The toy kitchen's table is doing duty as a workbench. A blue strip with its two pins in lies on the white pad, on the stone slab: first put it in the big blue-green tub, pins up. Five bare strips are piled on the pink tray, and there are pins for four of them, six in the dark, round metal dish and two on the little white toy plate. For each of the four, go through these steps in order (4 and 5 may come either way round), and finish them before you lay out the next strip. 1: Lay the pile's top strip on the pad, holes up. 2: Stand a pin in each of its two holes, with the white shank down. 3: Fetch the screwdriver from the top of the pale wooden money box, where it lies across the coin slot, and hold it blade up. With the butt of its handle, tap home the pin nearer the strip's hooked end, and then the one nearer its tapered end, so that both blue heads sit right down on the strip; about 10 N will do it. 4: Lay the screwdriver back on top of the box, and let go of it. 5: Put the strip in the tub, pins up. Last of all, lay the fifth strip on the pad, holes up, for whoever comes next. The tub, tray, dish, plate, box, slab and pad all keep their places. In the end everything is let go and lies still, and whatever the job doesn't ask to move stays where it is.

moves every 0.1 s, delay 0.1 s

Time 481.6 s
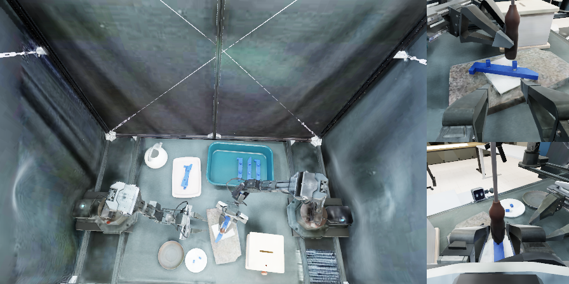C564 R517793280454537419587498450023 L502798289597517485485502401034

R498497496
R498497497
R498497496
R498497497
R499498498
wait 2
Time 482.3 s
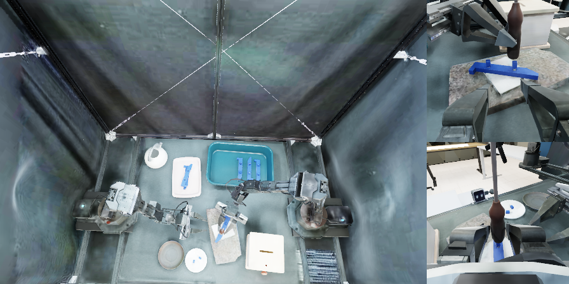C564 R516792280454537419587498450023 L502798289597517485485502401034

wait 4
R500501498
R500502498
R500502498
R500502499
R501503500
R500502500
R500502500
R500502500
hold
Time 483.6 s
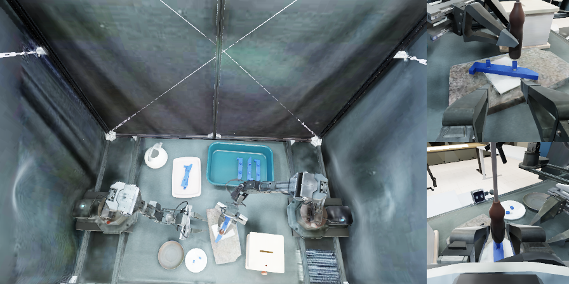C564 R516792279454537419587498450023 L502798289597517485485502401034

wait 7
R502504501
R503507502
R504509502500501498490
R503507502
R503507503
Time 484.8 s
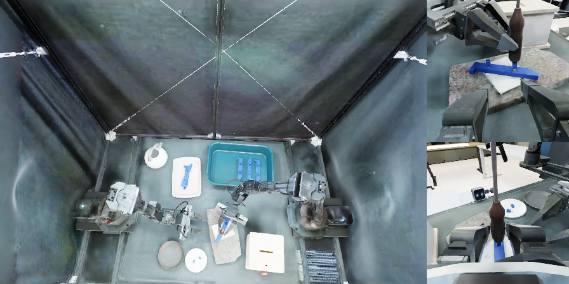C564 R517794279454537419587498450023 L502798289597517485485502401034

R504507503
R504508503
R505509503
R506511503
R506511504
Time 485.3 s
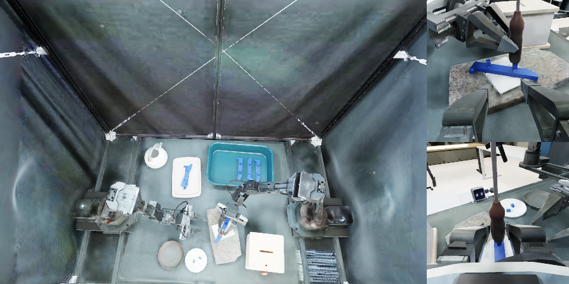C564 R517795279454536419587499450023 L502798289597517485485502401034

R506510504
R506511504
R507512503
R507513504
R508515504
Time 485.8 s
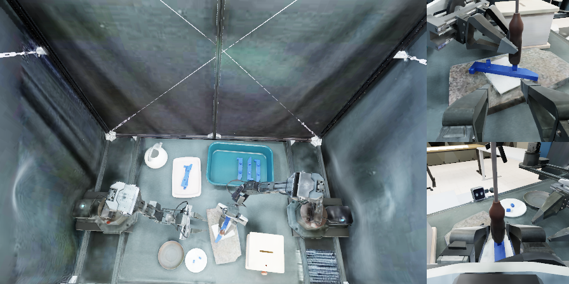C564 R517796279453535419587500450023 L502798289597517485485502401034

R508516504501500497490
R509517504501500496490
R510519504501500496490
R509518504501500496490
R509518504502500495490
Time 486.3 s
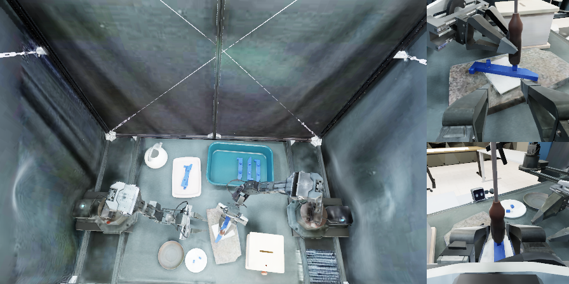C564 R517796279453533418587501450023 L502798289597517485485502401034

R509518504502500495490
R510518504502500495490
R509518504502500495490
R509518504502500495490
R509518503502500495490
R509518504502500495490
R509517504502500495490
R509517504502500495490
R509518503502500495490
R509518503502500495490
R509517504502500495490
R509517503502500495490
R509517503502500495490
R509517504502500495490
R503500501502500495490
R497484498502500495490
R497471499503500496490
R497458500
